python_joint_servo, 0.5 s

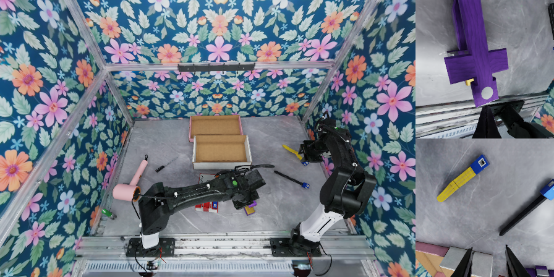R joints -20 102 90 -67 -11 72, 367 -401 139, 21 11 -97, -98 -1 -21, 38. L joints -69 106 89 -47 2 -86, 159 -113 130, 12 -41 -91, 26 -87 42, 0. Camera -107 50 910, 61 1 -79, 0 -100 -2
right.servo_j([-0.349, 1.781, 1.577, -1.163, -0.187, 1.248])
right.gripper.move(0.038)
left.servo_j([-1.201, 1.852, 1.547, -0.815, 0.033, -1.497])
left.gripper.move(0.000)

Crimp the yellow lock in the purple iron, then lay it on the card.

right.servo_j([-0.436, 1.920, 1.758, -1.243, -0.218, 1.619])
right.gripper.move(0.039)
left.servo_j([-1.208, 1.861, 1.572, -0.798, 0.027, -1.508])
